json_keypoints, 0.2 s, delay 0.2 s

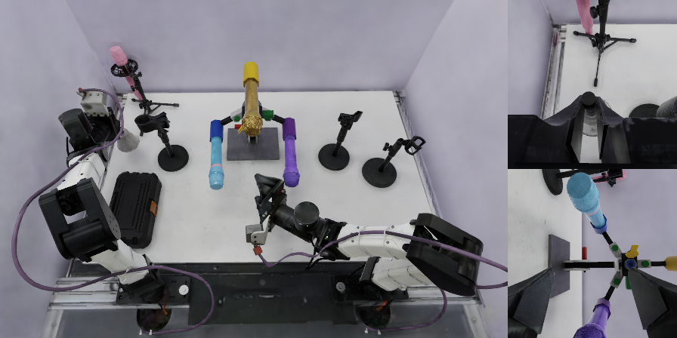R 230 8 186, 56 82 -14, 23 0 97, 88. L 467 450 200, 95 1 -33, 1 -100 -1, 16. Camera -157 12 948, 51 1 -86, -1 -100 -1
{"right": {"points": [163.2, -90.4, 202.1, 217.6, 7.6, 133.0, 242.9, 8.0, 238.0]}, "left": {"points": [354.0, 448.9, 238.7, 467.6, 432.1, 199.4, 467.4, 467.6, 199.6]}}

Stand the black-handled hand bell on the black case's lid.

{"right": {"points": [150.7, -113.4, 211.2, 207.5, -15.5, 143.9, 247.9, -30.6, 243.2]}, "left": {"points": [308.6, 412.5, 270.5, 420.9, 399.9, 228.9, 421.3, 419.9, 228.8]}}
